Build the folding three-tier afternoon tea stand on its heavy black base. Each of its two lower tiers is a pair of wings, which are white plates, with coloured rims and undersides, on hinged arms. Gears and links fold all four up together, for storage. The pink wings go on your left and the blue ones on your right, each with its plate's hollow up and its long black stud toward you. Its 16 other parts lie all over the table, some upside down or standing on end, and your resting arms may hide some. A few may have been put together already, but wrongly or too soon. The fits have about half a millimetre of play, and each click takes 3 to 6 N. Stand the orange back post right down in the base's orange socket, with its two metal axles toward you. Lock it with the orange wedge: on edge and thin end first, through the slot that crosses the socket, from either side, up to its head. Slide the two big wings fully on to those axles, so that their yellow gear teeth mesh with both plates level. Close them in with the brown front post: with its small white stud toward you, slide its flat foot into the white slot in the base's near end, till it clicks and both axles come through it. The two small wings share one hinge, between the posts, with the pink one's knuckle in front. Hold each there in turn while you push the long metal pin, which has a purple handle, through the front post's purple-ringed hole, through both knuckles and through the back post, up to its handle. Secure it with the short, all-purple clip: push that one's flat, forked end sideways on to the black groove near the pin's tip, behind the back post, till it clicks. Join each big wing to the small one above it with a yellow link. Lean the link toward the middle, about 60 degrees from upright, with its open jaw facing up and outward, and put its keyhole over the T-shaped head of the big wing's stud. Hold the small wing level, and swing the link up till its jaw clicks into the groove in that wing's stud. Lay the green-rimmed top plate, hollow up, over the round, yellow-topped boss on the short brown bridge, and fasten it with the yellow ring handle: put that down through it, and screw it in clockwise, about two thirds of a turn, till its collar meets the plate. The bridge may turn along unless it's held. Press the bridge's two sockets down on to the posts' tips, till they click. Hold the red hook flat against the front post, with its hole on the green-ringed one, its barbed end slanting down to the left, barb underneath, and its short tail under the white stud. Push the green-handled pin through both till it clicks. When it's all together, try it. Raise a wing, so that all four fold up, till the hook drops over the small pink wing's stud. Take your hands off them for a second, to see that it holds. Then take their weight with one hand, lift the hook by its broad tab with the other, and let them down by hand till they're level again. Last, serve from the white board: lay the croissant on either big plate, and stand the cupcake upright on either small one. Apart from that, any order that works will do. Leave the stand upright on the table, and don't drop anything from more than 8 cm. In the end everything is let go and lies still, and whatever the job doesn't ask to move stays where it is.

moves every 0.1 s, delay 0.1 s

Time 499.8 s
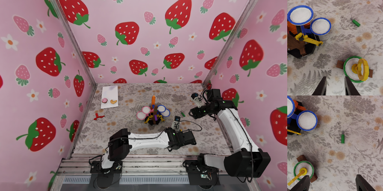C551 R587676351479589539590502544071 L548688326517572567596503473030

L473486505495505499500
R496499495498496498500 L474485505495505498500
R492499490497492496500 L472486505495505498500
R489499486495488494500 L462487507494505499500
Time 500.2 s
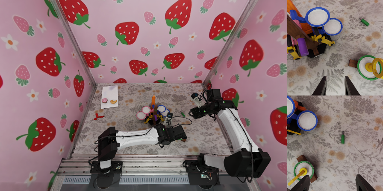C551 R586675351478589539589502545071 L537686328517574565596503471030

R492502486494490494500 L472485506495505498500
R494506484493489493500 L473485505495505497500
R495511481492488491500 L471488504495506498500
R492513479492486490500 L461491505494506499500
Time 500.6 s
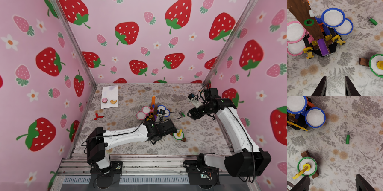C551 R582674348477591535584500555071 L526683331517576562595503470030

R496511482493489491500 L472489504495505498500
R496513482493489491500 L473488503495506498500
R496515481492489490500 L471490503495507499500
R493518479492486490500 L461493504494507500500
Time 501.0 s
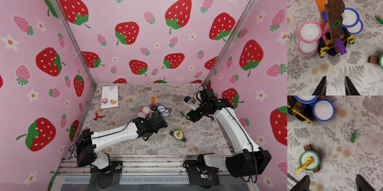C551 R579676345478593529576497565071 L515681335518578560595502469030

R497518481492490491500 L470492502495506499500
R498520480491490490500 L472491500495507499500
R498521478491489489500 L470493500494508500500
R495523476490486489500 L461494502493508501500
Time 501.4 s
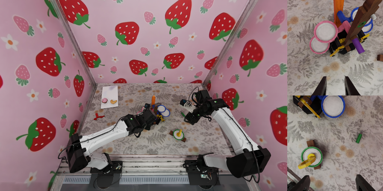C551 R575678342481595524568495573071 L503679338518580557595501468030

R499520479491489490500 L470493500495507500500
R499520480491489490500 L472493498495508499500
R499521479491488489500 L471495499494509500500
R496524475490486488500 L463495501493508500500
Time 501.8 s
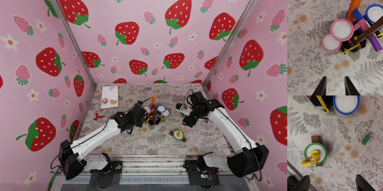C551 R572681338484597518558495581071 L492677341517582554594502467030

R500521478491489490500 L473494499495508499500
R501521479492490489500 L475494497495510498500
R501523479492489489500 L473494498495510498500
R497526476491486488500 L465493500495509498500
